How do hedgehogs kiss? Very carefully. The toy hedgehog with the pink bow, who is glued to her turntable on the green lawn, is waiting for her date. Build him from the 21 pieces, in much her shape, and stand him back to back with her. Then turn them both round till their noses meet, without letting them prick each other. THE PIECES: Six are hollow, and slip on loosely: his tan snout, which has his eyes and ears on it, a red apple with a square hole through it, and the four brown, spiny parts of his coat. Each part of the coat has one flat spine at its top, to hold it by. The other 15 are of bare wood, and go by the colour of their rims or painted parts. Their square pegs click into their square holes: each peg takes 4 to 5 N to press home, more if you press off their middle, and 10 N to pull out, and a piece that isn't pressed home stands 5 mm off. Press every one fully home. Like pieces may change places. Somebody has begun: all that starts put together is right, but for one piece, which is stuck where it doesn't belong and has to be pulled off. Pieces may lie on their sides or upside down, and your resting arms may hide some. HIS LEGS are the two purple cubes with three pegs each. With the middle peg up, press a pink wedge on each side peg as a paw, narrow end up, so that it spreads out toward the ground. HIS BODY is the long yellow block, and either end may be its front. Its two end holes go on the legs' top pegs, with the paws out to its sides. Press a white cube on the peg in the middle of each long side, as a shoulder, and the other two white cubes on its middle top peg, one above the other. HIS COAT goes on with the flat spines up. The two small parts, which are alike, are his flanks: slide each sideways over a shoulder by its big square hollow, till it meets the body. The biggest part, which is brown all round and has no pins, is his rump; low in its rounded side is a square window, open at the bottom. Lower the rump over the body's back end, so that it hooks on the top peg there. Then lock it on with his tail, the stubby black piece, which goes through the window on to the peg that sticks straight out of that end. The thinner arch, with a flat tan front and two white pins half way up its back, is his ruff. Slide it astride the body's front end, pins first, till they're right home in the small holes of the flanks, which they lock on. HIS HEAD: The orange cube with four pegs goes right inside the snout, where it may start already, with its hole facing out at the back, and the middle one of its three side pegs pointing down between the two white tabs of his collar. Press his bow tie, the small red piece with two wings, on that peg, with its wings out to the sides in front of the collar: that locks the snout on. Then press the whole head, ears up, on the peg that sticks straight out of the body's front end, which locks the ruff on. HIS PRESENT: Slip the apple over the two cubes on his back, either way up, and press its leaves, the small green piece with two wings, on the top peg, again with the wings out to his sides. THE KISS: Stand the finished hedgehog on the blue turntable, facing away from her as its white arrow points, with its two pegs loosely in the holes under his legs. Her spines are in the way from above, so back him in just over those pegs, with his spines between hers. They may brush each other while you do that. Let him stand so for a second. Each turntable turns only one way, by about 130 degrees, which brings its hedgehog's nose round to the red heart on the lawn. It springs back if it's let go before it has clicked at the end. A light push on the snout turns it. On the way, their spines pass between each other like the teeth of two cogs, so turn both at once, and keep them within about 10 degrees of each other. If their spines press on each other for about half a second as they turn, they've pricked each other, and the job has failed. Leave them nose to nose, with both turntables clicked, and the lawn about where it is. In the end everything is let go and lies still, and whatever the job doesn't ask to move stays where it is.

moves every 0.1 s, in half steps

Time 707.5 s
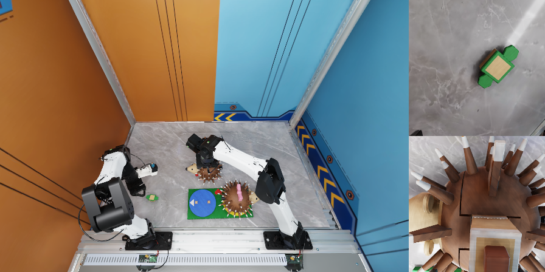C549 R500692365498596528600500509055 L418699334510599487554483418090

R516448516514506502500 L401468437474484564500
R516448516514506502500 L403468436474486564500
R516448516514506502500 L405470438474486562500
R516448516514506502500 L424472448480490549500
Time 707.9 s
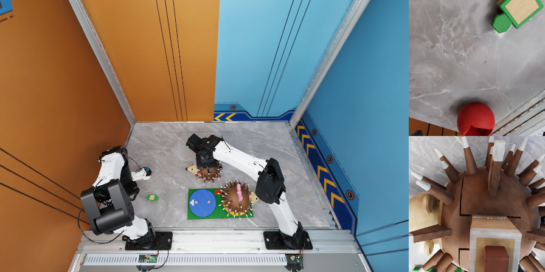C549 R500691365498596528600500509055 L406697328488597477563490423090

R514448516514506502500 L435482450480490545500
R512452516514506502500 L445490451482492543500
R508466513510504503500 L447494455481492541500
R508484511506504501500 L451492464487492538500
